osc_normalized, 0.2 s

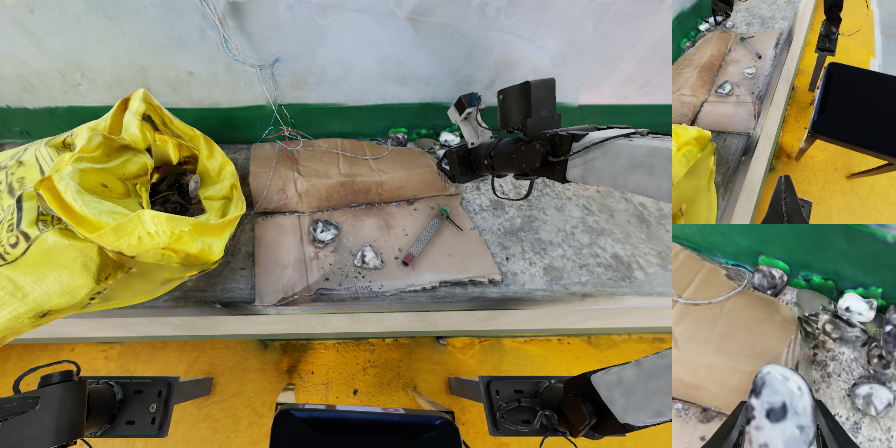R 442 -252 68, 55 23 -80, 37 -93 -2, 47. L 36 235 291, 21 -75 -63, -96 -27 0, 0. Camera 68 -5 547, 43 -1 -90, 0 -100 1

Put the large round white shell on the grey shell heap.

[0.164, -0.200, -0.085, -0.007, 0.008, -0.087, 0.05, 0.000, 0.000, 0.000, 0.000, 0.000, 0.000, 1.00]
